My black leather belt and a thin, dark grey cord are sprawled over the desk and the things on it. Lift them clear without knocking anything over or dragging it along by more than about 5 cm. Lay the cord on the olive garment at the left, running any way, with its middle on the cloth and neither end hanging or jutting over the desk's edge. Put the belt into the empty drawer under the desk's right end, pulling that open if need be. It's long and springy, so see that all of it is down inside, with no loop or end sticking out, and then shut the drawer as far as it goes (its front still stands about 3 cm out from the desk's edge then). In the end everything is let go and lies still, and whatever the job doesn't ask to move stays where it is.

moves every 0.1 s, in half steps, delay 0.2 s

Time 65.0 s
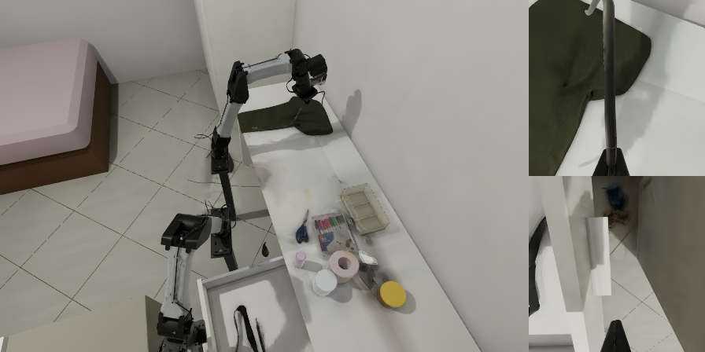C556 R446761262503600491404500473000 L550712496527595519558500419005

R577528523 L506506556505466497500
R557516521 L504504545505472497500
R563506524503506496500 L504504545505472497500
R582504532505506493500 L502506543505470497500
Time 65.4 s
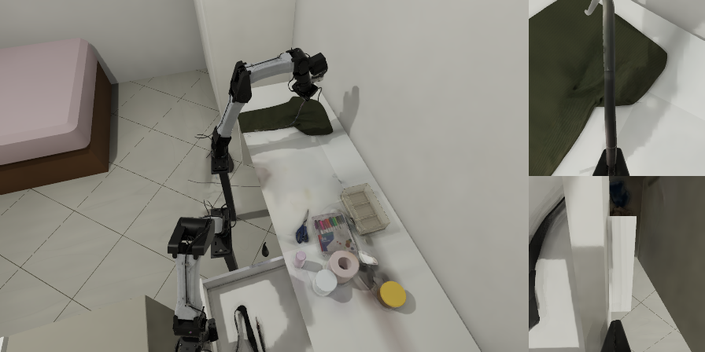C556 R453769264499600492405497470000 L551715504524594523570500429005

R601504539506504491500 L505508550505466497500
R595504536507502487500 L504506543504472499500
R603504538505502485500 L504510542506472499500
R603502538505504485500 L501512541506470499500
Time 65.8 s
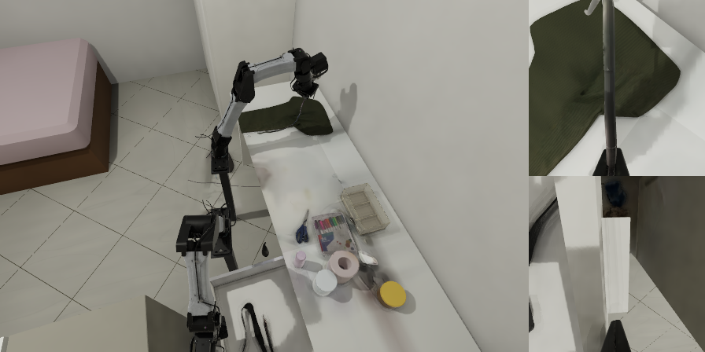C556 R461769266494599491405492471000 L551717510521594527580499439005

R606502540507506485500 L500516543504466499500
R589502535507504487500 L501510539504472499500
R591502537507504487500 L502520541504476501500
R593500538507506487500 L502530541502482500500
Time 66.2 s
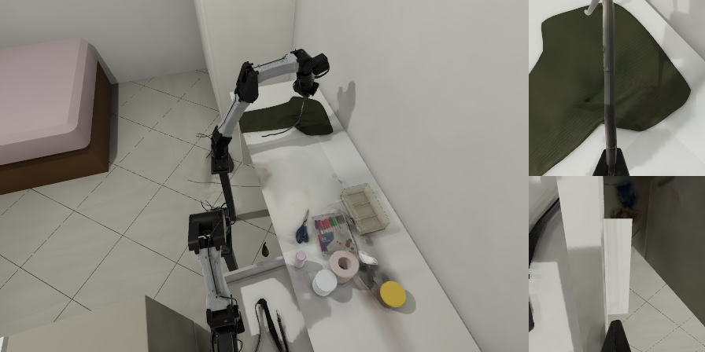C556 R472769270495599491405493470000 L552720515517594529586500449005

R599500539507506487500 L504540545502484502500
R585500534506506489500 L503534539502488502500
R589500535506506489500 L506542534502490502500
R593500536506506489500 L509544528500492500500
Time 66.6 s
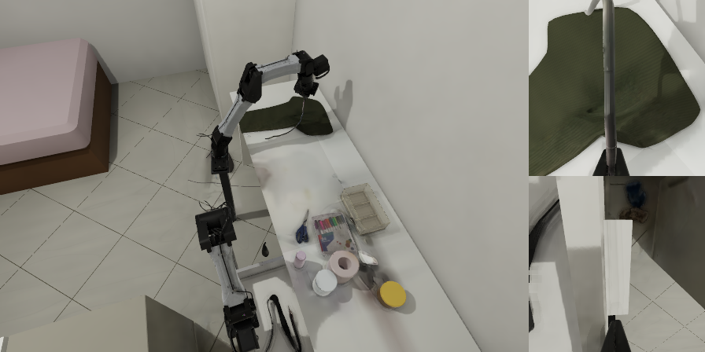C556 R483770273496599491405493470000 L552725521514594530591500458005

R599500535506506489500 L511554528500492500500
R584500530506506489500 L506552523500494502500
R590504531508506489500 L504564521497494504500
R591508533510506490500 L505568519495494503500
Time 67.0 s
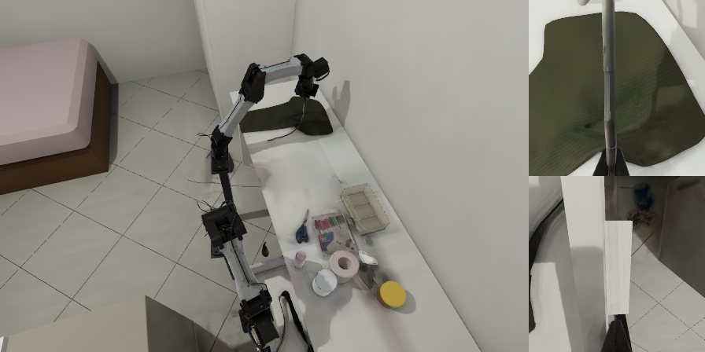C556 R497769277496599489405493470000 L554733526513594531593500462005

R597508534510506492500 L506572521495494503500
R586508530508504491500 L505562517495496503500
R582508528508504491500 L504554513495496503500
R573510524508506491500 L503542507495498503500
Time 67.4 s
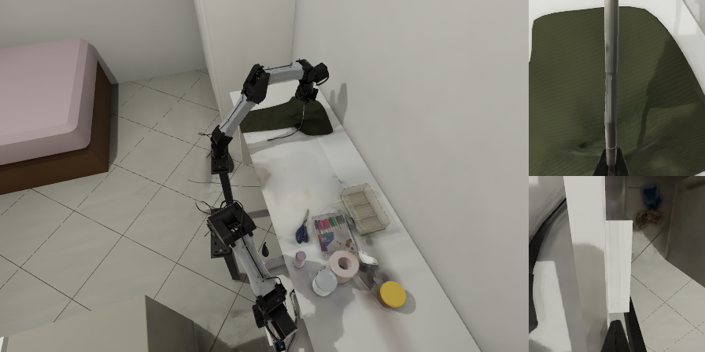C556 R508768281497599489405494470000 L555742530511595529594500465005

R565510522510506492500 L501538504495498503500
R552510518508504491500 L498530502495500503500
R548510515507504493500 L498528502495500503500
R546510515507504493500 L496526499495500505500
